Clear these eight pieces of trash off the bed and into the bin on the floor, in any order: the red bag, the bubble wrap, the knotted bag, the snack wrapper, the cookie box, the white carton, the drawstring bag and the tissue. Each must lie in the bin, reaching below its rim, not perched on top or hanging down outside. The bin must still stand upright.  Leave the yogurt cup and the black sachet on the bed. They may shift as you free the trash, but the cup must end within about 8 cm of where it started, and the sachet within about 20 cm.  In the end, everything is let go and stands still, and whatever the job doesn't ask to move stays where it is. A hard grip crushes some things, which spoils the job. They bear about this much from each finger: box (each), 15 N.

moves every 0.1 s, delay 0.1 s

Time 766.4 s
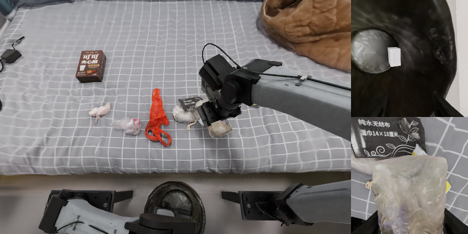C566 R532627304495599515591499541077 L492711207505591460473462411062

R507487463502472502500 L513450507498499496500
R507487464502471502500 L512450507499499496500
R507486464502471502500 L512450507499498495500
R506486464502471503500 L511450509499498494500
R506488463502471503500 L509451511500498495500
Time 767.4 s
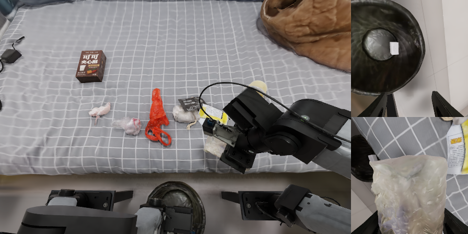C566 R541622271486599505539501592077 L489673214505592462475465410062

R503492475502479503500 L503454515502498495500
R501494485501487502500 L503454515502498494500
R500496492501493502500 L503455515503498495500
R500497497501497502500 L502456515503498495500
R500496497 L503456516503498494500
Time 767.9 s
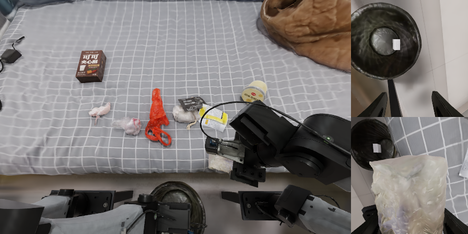C566 R542621267485599504526500597077 L484656219505594465476467409062

R500496498 L507454517502497493500
R500496498 L508452518502498492500
R500497498 L509452520503498492530
R500498498 L507453522503498491530
L503456525503499491513
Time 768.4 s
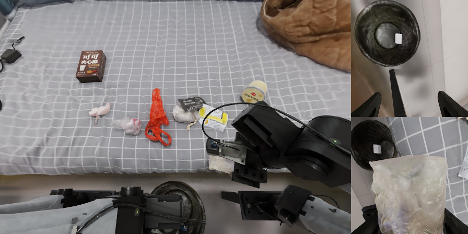C566 R542620266483598504525500597077 L480641225506594468479469407091

L500458527503499492500
L497461529503500492500
L496463530504500492500
L493467532504500491500
L491469533504501491500
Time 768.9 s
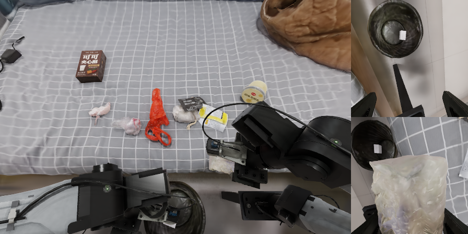C566 R542620266483598504525500597077 L473629236508595470482471406091

L488474535505501492500
L487476536505502492500
L484480537505502492500
L483483538506503492500
L482485537506504493500
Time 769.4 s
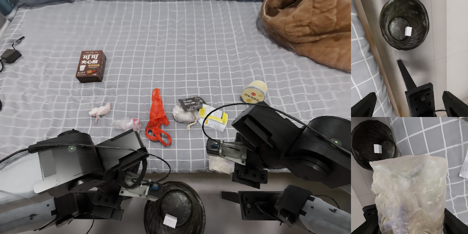C566 R542620266483598504525500597077 L464625247511595471485473405091

L483486536506504493500
L489488527506505494500
L491489524506505494500
L492489522505504495500
L492489522505502496500
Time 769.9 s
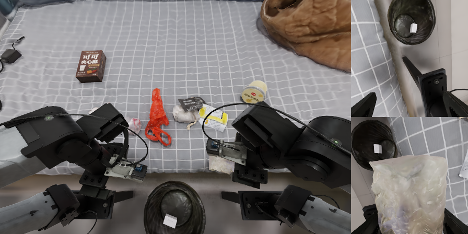C566 R542620266483598504525500597077 L456623257513596474482476404091

L494490520505502496500
L495491516504501497500
L496492514503501497500
L497492514503500498500
L497492514503500498500
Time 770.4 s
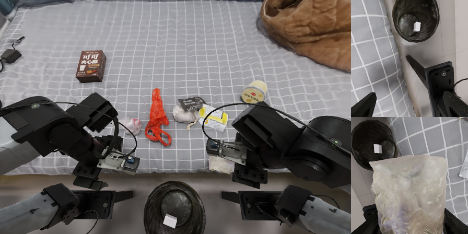C566 R542620266483598504525500597077 L453622261514596476480479404091

L497492514503500498500
L497492514503500498500
L499492511502499498500
L500492509
L502492508502499498500
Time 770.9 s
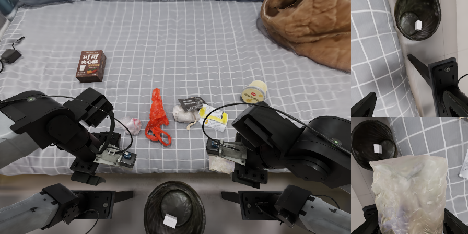C566 R542620266483598504525500597077 L451622263514596476480479404091

L502492507502499498500
L502493507502499498500
L502493507502498498500
L502494506
L502496503
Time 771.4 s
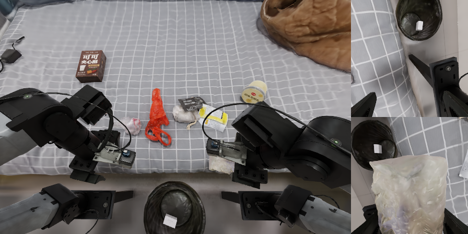C566 R542620266483598504525500597077 L451621265515596478480481404091

L501498501
hold
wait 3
R495501495501498500500 L502500506
R490502490502496500500 L503500512502499499500
R483503482504494500500 L505502523503499499500
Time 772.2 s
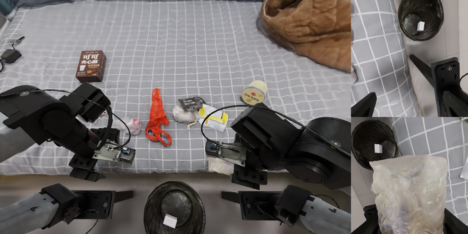C566 R540620264482598504521500598077 L451620266516596478482481404091

R479505478506494500500 L507502530504499499500
R478508474507494499500 L508503536505499499500
R480511474507496497500 L507503537506499500500
R480513475508497497500 L506503537506499500500
R480515477508498496500 L505504538506499501500
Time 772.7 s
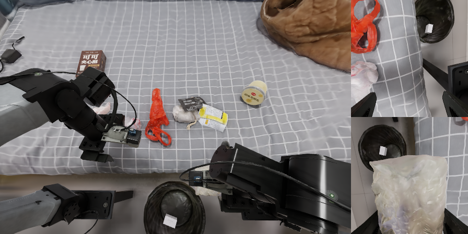C566 R526620250478597508501492600077 L455621282519597485485488402091

R480517478508497496500 L504506538506499501500
R479518480509497497500 L504508538506499501500
R478520482510496498500 L504510537506499501500
R477521483510496498500 L504511537506499501500
R478525485510496498500 L502511529505499502500
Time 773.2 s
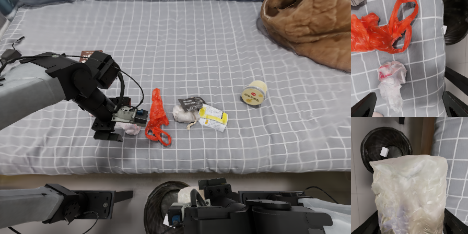C566 R516627238478597514488483598077 L458624297521598493488495401091

R478526486509496499500 L501510523504499502500
R479529488507498500500 L500507514503500502500
R481532490505501499500 L499504509
R485537493504502498500 L498502505
R489541495504503498500 L498502504
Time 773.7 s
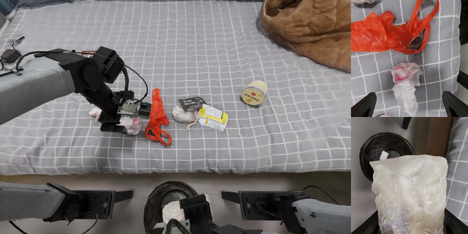C566 R507637230476596517484479596077 L459625301520598495488497401091

R492543497504503498500 L498502504
R497546499504502496500 L498502504
R500548502504502495500 L498502503
R501549504504502496500 L499502502
R503549505504502496500
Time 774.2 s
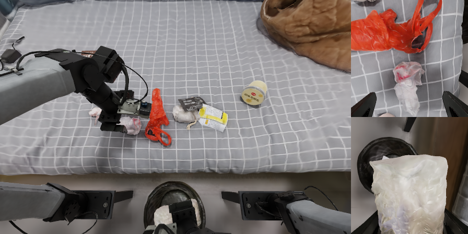C566 R499655227474595517485479597077 L458626302519598496488498401091

R505549505504502496500
R505549505504501496500
R505549505504501496500
R506549506504501495500
R504548506504501496500
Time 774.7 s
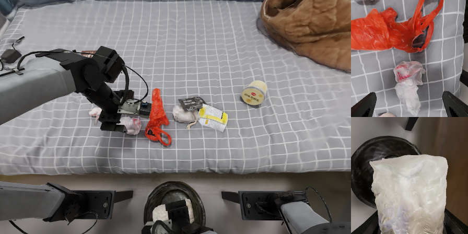C566 R497671226476595517485479597077 L458626302519598496488498401091

R501546505503501497500
R497544503503501499500
R497544503503501499500
R499545504503501499500
R501546505503501498500
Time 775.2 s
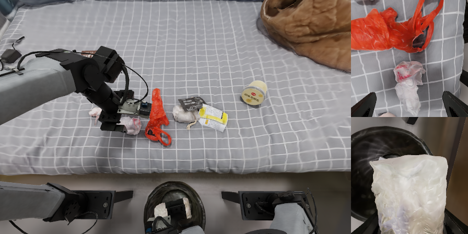C566 R495691225477596518485479597077 L458626302519598496488498401091

R502546505503501498500
R503546505503501498500
R504546505503501499500
R506546506503501499500
R507546506503501498500
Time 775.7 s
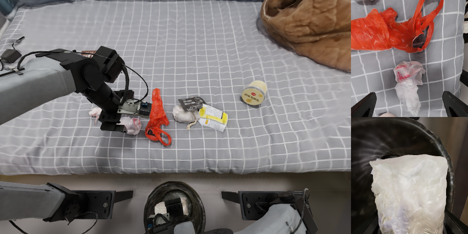C566 R494707225477596518485479597077 L458626302519598496488498401091

R508546507503501498500
R508546506503501499500
R509547507503501499500
R510547507503501498500
R510547507503501498500
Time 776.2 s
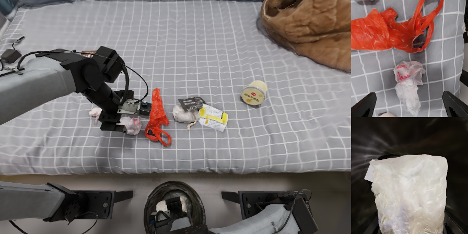C566 R494725225477596518485479597077 L458626302519598496488498401091

R510546507503501499500
R509546507503501499500
R511546507503501498500
R511546507503501498500
R512546508503501498500
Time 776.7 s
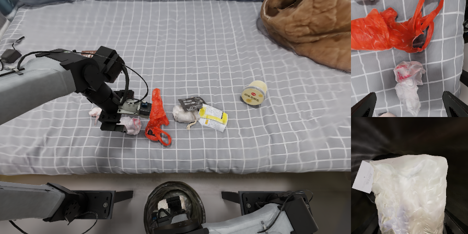C566 R492743225476596518485479597077 L458626302519598496488498401091

R514547508503501498500
R516546508503501498500
R516534509503501497500
R516529508503501497500
R512526508503501498500
